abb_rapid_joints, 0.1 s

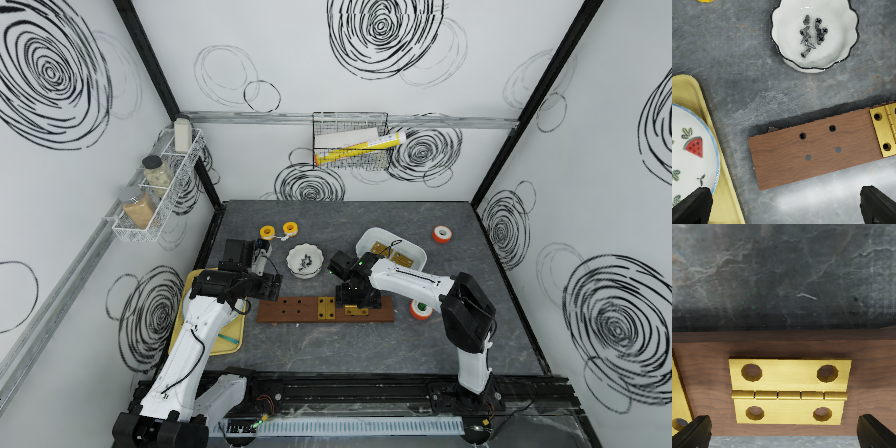R joints 51 113 87 -60 2 52, 246 -8 63, 7 3 -100, -2 -100 -3, 88. L joints -8 60 61 -61 3 5, 249 262 199, 49 -12 -86, -22 -98 1, 89. Camera -122 74 900, 64 -2 -77, 0 -100 2
T_ROB_R: MoveAbsJ [50.5,112.8,87.2,-60.3,2.1,51.8], vmax, fine, tool0;
T_ROB_R: g_MoveTo 88.1;
T_ROB_L: MoveAbsJ [-7.6,60.4,60.7,-60.6,3.3,4.7], vmax, fine, tool0;
T_ROB_L: g_MoveTo 88.6;

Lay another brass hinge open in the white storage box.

T_ROB_R: MoveAbsJ [50.6,114.0,86.5,-58.7,2.2,50.5], vmax, fine, tool0;
T_ROB_R: g_MoveTo 88.7;
T_ROB_L: g_MoveTo 90.0;
